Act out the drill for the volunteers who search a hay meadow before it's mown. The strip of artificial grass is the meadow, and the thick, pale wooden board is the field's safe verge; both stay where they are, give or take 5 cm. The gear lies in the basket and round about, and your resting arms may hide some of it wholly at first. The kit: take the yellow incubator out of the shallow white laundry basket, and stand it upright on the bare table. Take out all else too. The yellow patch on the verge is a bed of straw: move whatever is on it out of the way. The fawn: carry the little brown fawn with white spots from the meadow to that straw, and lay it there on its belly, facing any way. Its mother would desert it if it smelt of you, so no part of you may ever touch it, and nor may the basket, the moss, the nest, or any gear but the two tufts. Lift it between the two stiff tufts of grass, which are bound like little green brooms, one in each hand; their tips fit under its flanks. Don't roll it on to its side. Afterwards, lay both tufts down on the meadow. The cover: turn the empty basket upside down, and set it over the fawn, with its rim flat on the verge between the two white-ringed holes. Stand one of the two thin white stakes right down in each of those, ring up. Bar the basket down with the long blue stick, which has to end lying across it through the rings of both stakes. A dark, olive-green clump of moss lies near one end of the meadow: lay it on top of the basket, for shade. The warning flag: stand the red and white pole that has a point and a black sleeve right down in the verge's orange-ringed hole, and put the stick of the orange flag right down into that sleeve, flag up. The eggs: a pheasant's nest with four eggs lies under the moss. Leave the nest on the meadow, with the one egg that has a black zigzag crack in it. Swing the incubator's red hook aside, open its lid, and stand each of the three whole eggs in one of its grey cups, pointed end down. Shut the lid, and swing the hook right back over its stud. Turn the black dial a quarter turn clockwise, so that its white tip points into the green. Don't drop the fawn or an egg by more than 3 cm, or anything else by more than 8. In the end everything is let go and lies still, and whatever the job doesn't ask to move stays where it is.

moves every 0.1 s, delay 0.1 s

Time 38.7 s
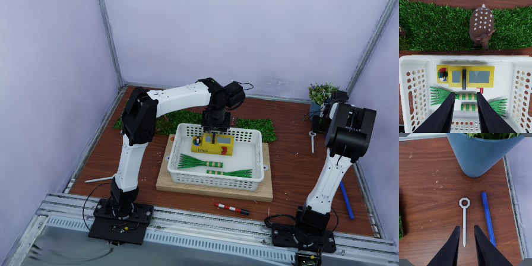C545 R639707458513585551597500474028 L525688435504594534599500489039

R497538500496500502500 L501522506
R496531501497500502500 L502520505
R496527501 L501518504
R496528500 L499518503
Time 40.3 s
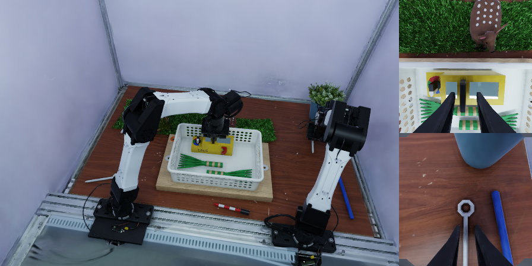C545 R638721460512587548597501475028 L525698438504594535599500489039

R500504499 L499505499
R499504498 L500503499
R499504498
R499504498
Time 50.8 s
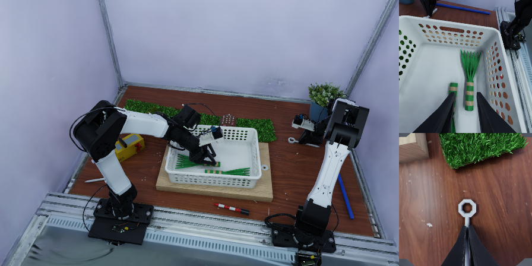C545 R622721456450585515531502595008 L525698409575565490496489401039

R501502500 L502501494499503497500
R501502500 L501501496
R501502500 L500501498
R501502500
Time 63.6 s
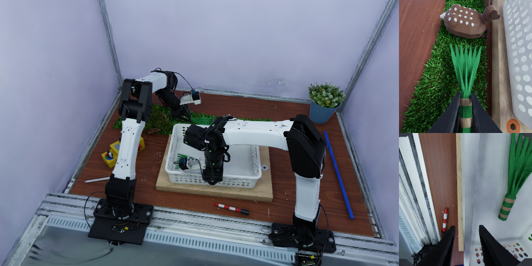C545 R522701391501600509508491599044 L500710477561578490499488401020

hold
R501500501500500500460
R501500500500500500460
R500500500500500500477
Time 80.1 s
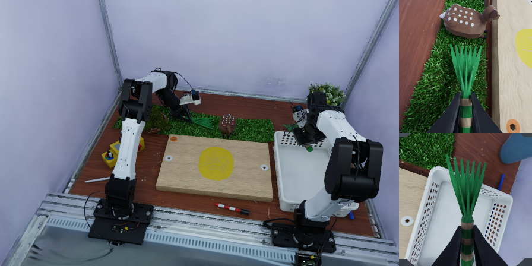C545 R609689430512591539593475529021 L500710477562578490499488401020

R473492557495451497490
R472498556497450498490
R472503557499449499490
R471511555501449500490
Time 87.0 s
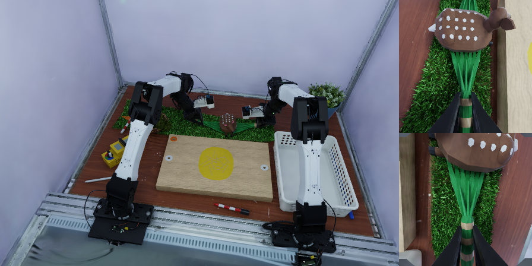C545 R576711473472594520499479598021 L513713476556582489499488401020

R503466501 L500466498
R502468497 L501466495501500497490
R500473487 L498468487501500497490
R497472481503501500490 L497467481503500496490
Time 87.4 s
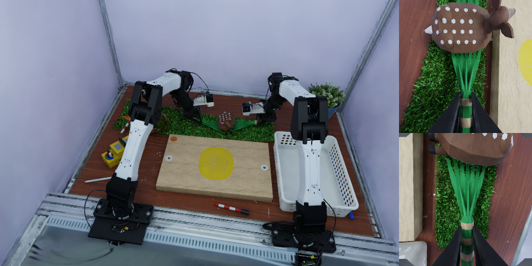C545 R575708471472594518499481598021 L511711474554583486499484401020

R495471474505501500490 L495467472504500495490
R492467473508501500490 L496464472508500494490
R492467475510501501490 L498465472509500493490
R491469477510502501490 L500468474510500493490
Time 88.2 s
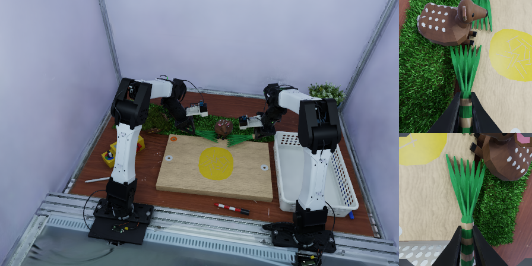C545 R569707446473595513496485599021 L503708452552584488503484401020

R492476478510503501490 L500477464505502493490
R492478477509503501490 L499477464505502493490
R493480477508503501490 L500478465505502493490
R493481476508503501490 L500479467505501493490
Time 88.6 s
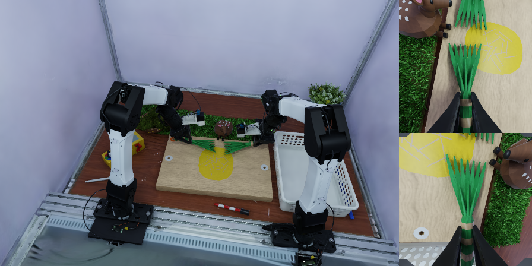C545 R565705435473595515495483598021 L500708438552584486502482402020

R493482475508503501490 L500479469506500492490
R492482475508503502490 L500480470506500492490
R495482487507504502490 L503480483506500492490
R496485491507504502490 L504483486506501492490
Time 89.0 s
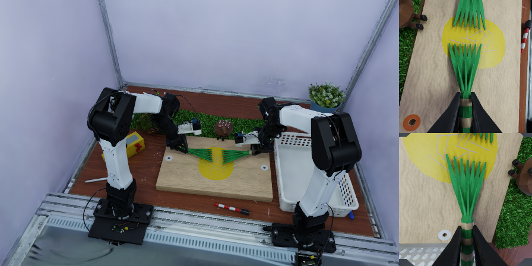C545 R562704423473595514494483598021 L497707426552584486502483402020

R497488493507504501490 L505486488506501493490
R498490492506503501490 L504487487505501493490
R499492497507503501490 L506490492505501493490
R501495503507504502490 L507493499506500493490
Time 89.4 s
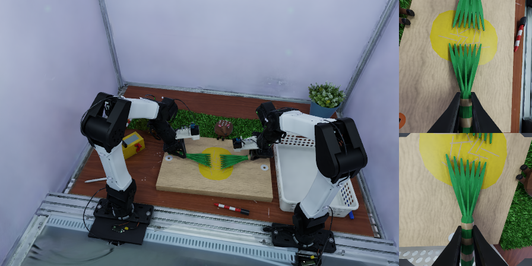C545 R561705419473595515494483598021 L496707421552584487502483401020

R501498505507503502490 L508496501506500493490
R501494508507503502490 L507493502505501493490
R501494509507503501490 L507495503504501495490
R501496507506503501490 L506497502504501495490
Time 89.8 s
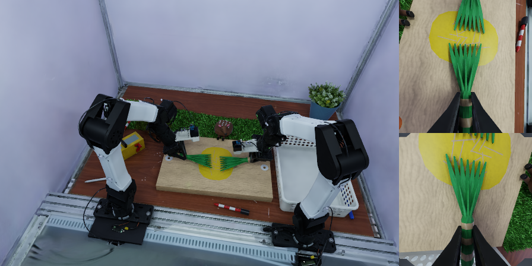C545 R561707419472595516495482598021 L496709421555583488502485401020

R502498507505503501490 L505500501503501496490
R503498506504503500490 L505500501503501496490
R503498506504503500490 L504500501503501497490
R504500505504503499490 L503501500502501498490
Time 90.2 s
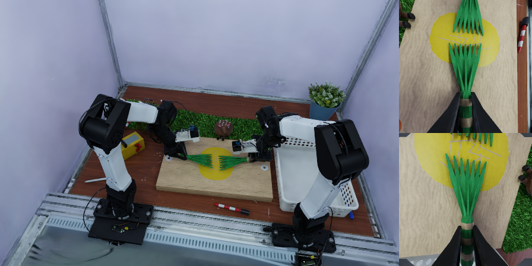C545 R560708419471594518495480598021 L497710422556582490501487401020

R504500504503503499490 L503501500
R504499504503503499490 L502500500
R504498504503502499490
R505498503502502499490
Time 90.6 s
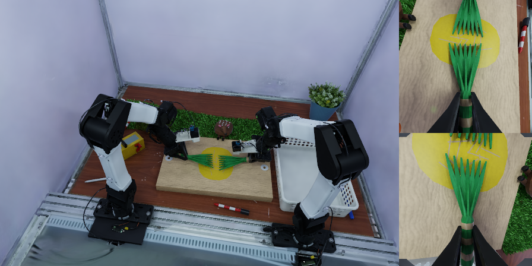C545 R560709420470594519496479598021 L498710422557581490501487401020

R505498503502502499490
R505498503502502498490
R505498503502502498490
R504498502
R504498502
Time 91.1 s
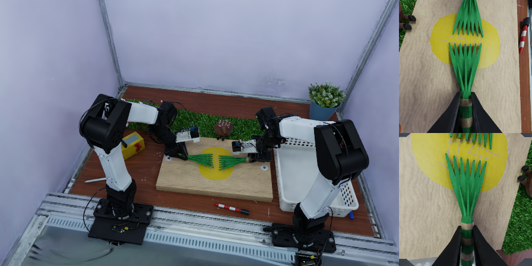C545 R560709420470594519496479598021 L498710422557581490501488401020

R503498502
R503497502
R503497502
R503498502
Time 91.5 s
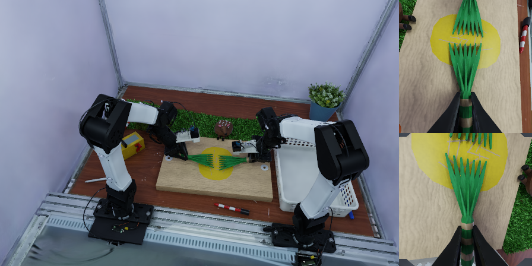C545 R560709420471594520496478598021 L498710422557581490501488401020

R501498502
R500499501
hold
R502496503500501498490 L499495502504502502490
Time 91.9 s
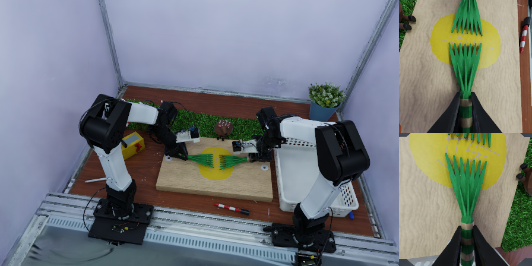C545 R560708420472594520497478597021 L498710422557581491501488401020

R504492505499501497490 L497491504507504505490
R507482512499502494490 L497483513507505507490
R508475517499502493490 L496475521505505508490
R510476522498503494490 L497473535504505508490
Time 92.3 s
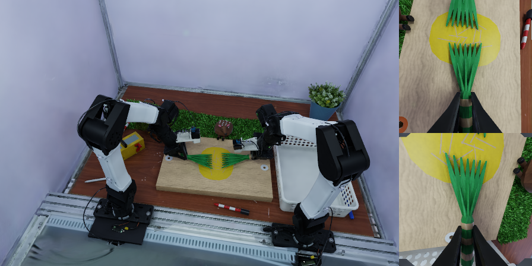C545 R563704423480595523497476597021 L497707423551586492498492400020

R514482524497503494490 L496478542502505508490
R512491517495502496490 L495488532500504506490
R513495517495501497490 L492493532499504506490
R512495520495500498490 L493492534499505506490
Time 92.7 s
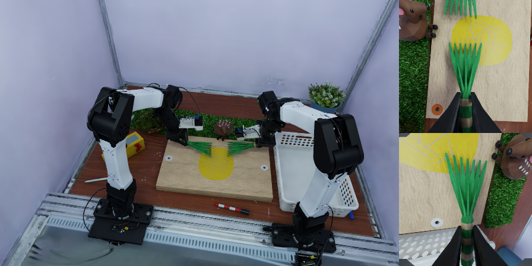C545 R569699431490596524501476597021 L496702435544590493494495400020

R510494522496500499490 L496491537500505504490
R507495527497500500490 L499493541501504503490
R505498528497499501490 L500495540500504502490
R503500526497499502490 L502497537499504501490
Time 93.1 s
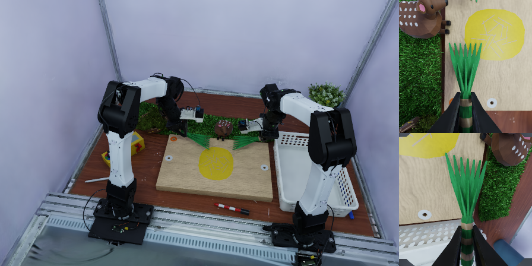C545 R574697440496597524504477597021 L496700447539592491491495401020

R502501529497499504490 L504499540500504500490
R501502531498499504490 L505499540499504499490
R499502530498499505490 L505499538499503498490
R499505532498499506490 L506502540499503497490
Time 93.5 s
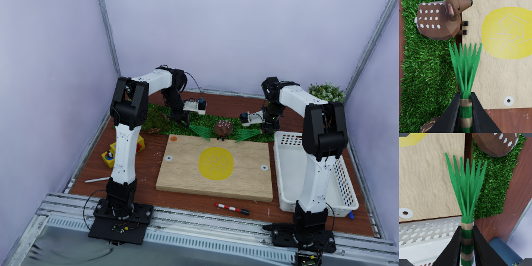C545 R577697450498597524507476597021 L499700461537592491487496401020

R499507531498498506490 L504504537498503497490
R498507525498498507490 L504504529498502497490
R496515516498497509490 L502512519497502494490
R494520509498497512490 L500517509496501492490
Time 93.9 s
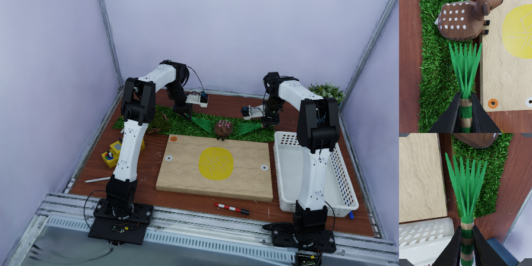C545 R580699458498597524509477597021 L500702470537592491485496401020

R491519508499496512490 L502515508497501491490
R490523506499496513490 L503516508498501490490
R488523505499495513490 L505517507499501490490
R488522504500495513490 L506517506499501490490
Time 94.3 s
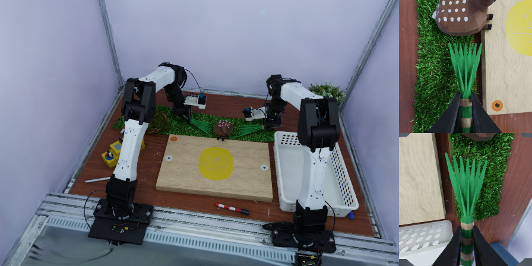C545 R581703459494597523510478597021 L499706471540591488484494401020

R488519505500496512490 L505515507499500490490
R488517505500496511490 L505513508499500490490
R487513506500496510490 L505510508499500491490
R488514504500496511490 L505511507499500491490
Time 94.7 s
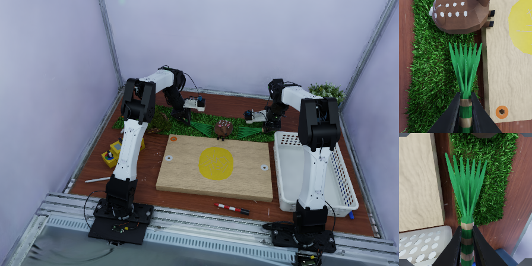C545 R581707460490597524511477597021 L499709471543589488484494401020

R489515503500496511490 L505511506499500491490
R490515502499496510490 L505511505499500491490
R489511503500496509490 L504508506499500492490
R488508504500496509490 L504506506499500493490
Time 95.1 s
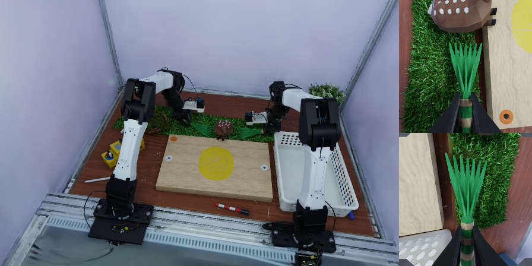C545 R582709460488596524511477597021 L499712471545588487484494402020

R488508502499496509490 L504504506499500493490
R488507501499496508490 L504503505499500493490
R489507501499496508490 L504503506500499493490
R489508501499496508490 L504503506499499494490
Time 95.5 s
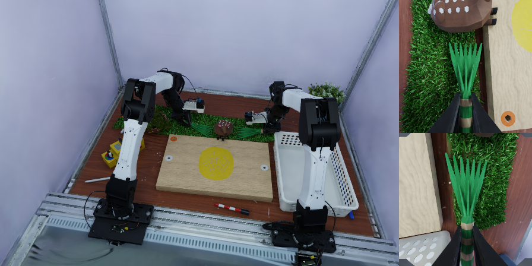C545 R581709460486596525511477597021 L499712472547587487483494402020

R490507500498496507490 L503503504499499495490
R492505500499497506490 L503502502499500497490
R493501500499498504490 L503498503
R495498500 L502496502
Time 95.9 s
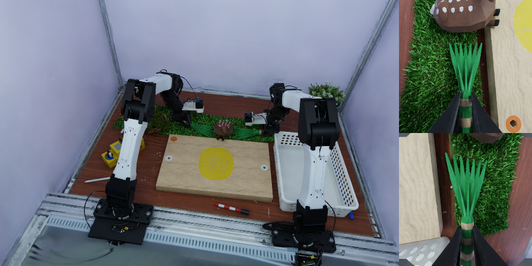C545 R579711460481595523510479597021 L500714472550585486484493402020

R498498500 L501497502
L500497501
L500498501
hold
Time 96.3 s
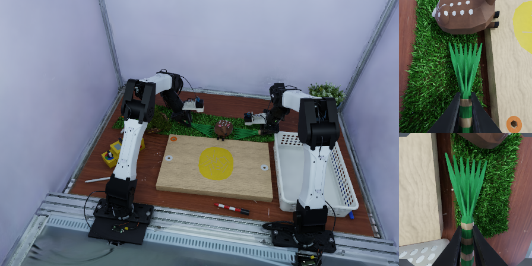C545 R579711460479595523509479597021 L500713473551585486484494402019

R500498501
R500498502
R500498502
R500498502
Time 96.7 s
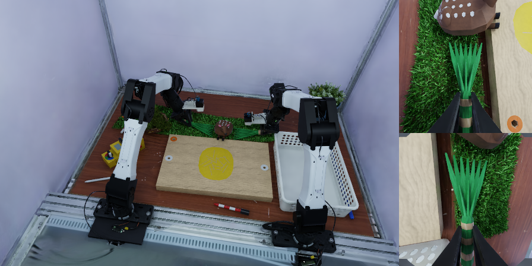C545 R579711460479595523509478597021 L500713473551585487484495401019

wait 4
R500503499 L500502499
R499505499 L501503499500500499490
R496507499500500502490 L503505499500500498490
R495510499500501503490 L506507498500500496490
R492511498500501504490 L509509497499500495490
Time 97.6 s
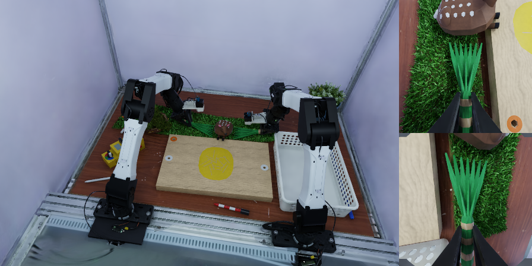C545 R578711461479595524509478597021 L500713473551585487484494401019

R489512498499501505490 L511508497499500495490
R487510498499500505490 L512506499500500495490
R485508498499500504490 L514506498499499496490
R485507498499500504490 L515506496499499497490
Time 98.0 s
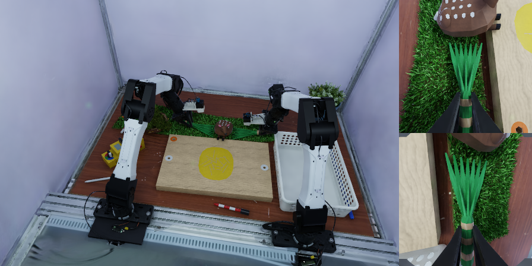C545 R576713462477594524510477597021 L502714473554583487483496402019

R485506498499501503490 L516505496498499497490
R486506498499501503490 L515505495498499498490
R487506498499501503490 L514505496498499498490
R490506498 L511505497498499498490
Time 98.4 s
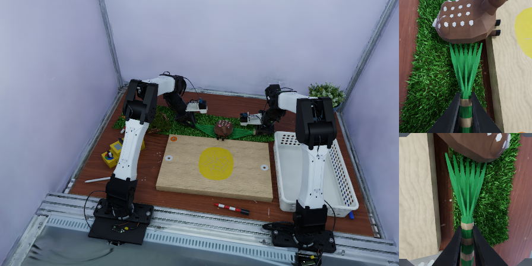C545 R573713462475594524510477597021 L506714472554583487482496402019

R490505498 L510505498498498498490
R490505499 L511505498498498498490
R490505499 L511504498498498498490
R491505499 L510504497498499498490
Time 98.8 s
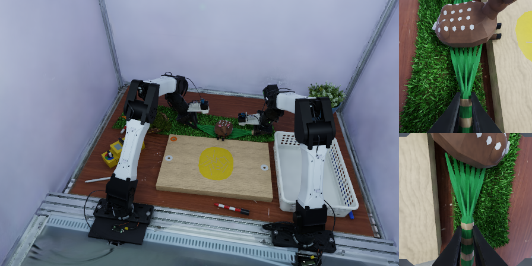C545 R571713462474594524510478597021 L507715472555583487483496402019

R493504499 L508504498498499498490
R494504499 L507504498
R494504499 L507504498
R494504499 L507503498
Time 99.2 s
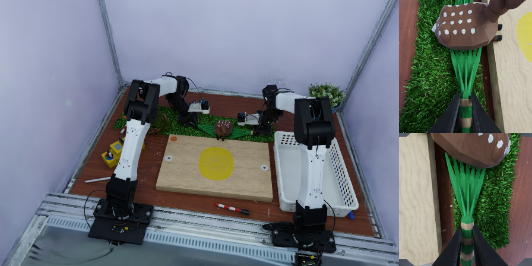C545 R571714462474594524511478597021 L508715472555583487483496402019

R494504499 L507503497
R495504499 L506502497
R497504499 L505501498
R500503498 L502501498
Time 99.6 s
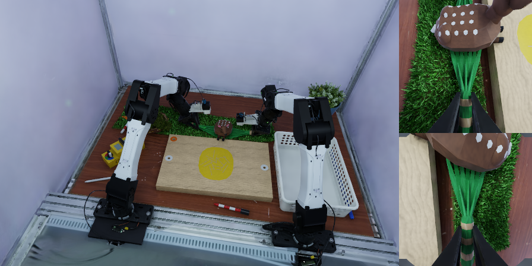C545 R569714462473593524511478597021 L510715472556582487483495402019

R502503498 L499502499
R502503498 L498502499
R502502498 L498501500
R502502498 L498501500
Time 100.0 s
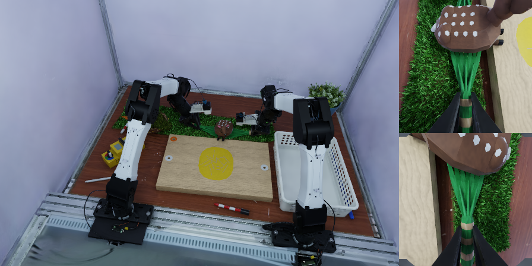C545 R569714462473593524511478597021 L510716471557581486483495402019

R502502498
R501502498
R502502498
R501502498
R501502498
R501501498 L499499500
R502499498 L499498500
R501496499 L499495500
R501493500 L500492500
R501489500 L500488500
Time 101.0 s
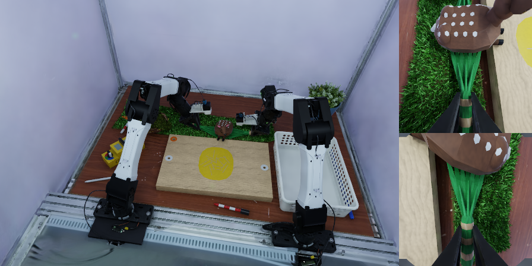C545 R569714462473593524511478597021 L510716471556581486483494402019

R501485500 L500485501
R501482500500500498490 L501482503502500501490
R501479501 L501480504
R500476503 L501479504
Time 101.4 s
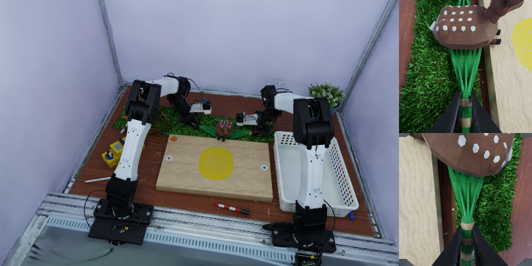C545 R569714461474594522511480597021 L510714470556581484483492402019

R499475504 L500478504503499501490
R498475506504500500490 L500480504503499501490
R497475507504499500490 L500481504503500501490
R496476508505499501490 L500482505504500501490
